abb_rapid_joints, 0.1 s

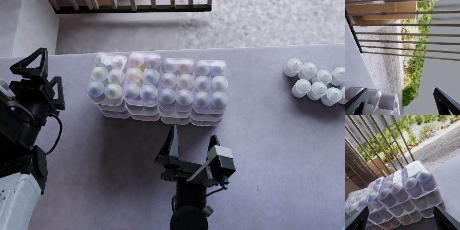R joints 26 107 38 64 30 30, 453 -28 158, 99 -8 -6, -10 -87 -48, 90. L joints 19 126 83 29 26 -85, 605 277 165, 97 -14 -21, 21 -3 98, 92. Camera 304 2 753, 31 2 -95, 0 -100 -2
T_ROB_R: MoveAbsJ [25.6,106.6,38.4,64.2,30.1,30.2], vmax, fine, tool0;
T_ROB_R: g_MoveTo 90.4;
T_ROB_L: MoveAbsJ [18.9,125.9,82.7,29.5,26.4,-84.5], vmax, fine, tool0;
T_ROB_L: g_MoveTo 91.7;

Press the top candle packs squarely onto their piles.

T_ROB_R: MoveAbsJ [25.9,93.4,36.1,47.5,31.4,25.1], vmax, fine, tool0;
T_ROB_R: g_MoveTo 94.3;
T_ROB_L: g_MoveTo 92.7;
